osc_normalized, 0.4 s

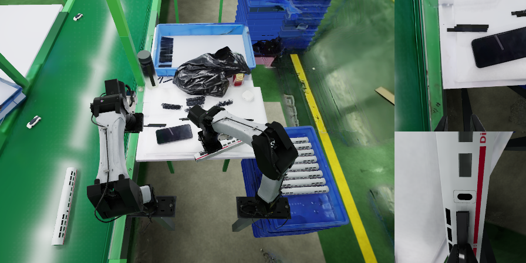R 225 -11 68, -1 1 -100, -91 -41 0, 8. L 243 272 214, 29 0 -96, 0 -100 0, 24. Camera -172 25 921, 49 2 -87, 1 -100 -1

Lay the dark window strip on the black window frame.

[-0.004, -0.003, 0.002, -0.010, -0.003, -0.011, 0.53, 0.000, 0.000, 0.000, 0.000, 0.000, 0.000, 0.50]
